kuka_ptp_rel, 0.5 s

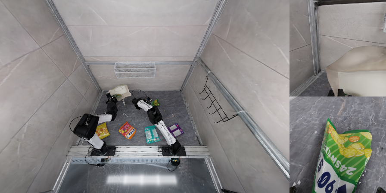R joints 39 153 130 -71 59 96, 475 -110 44, 49 -70 -52, -82 -57 -1, 87. L joints -15 97 39 63 -41 3, 450 298 243, 89 44 8, 44 -90 2, 3. Camera -118 -56 906, 64 0 -77, 0 -100 0

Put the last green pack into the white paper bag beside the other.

R: PTP_REL {A1 -1.81, A2 -0.69, A3 -3.73, A4 5.79, A5 -0.26, A6 -3.64}
R: GRIP(81.3)
L: PTP_REL {A1 0.00, A2 0.00, A3 0.00, A4 0.05, A5 0.00, A6 0.00}
L: GRIP(0.0)
